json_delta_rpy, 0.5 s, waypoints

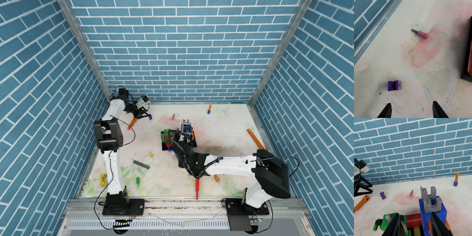R 303 13 249, 99 4 -12, 3 -99 -15, 37. L 537 250 131, 34 -61 -72, -88 -47 -2, 49. Camera -123 35 861, 64 0 -77, 0 -100 -1

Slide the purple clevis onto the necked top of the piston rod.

{"right": {"position": {"x": 48.6, "y": -47.8, "z": -4.3}, "rotation": {"roll": -13.8, "pitch": 8.1, "yaw": 2.5}}, "left": {"position": {"x": 32.7, "y": 31.4, "z": -54.6}, "rotation": {"roll": -1.1, "pitch": 0.9, "yaw": 4.2}, "grip": 0.51}}
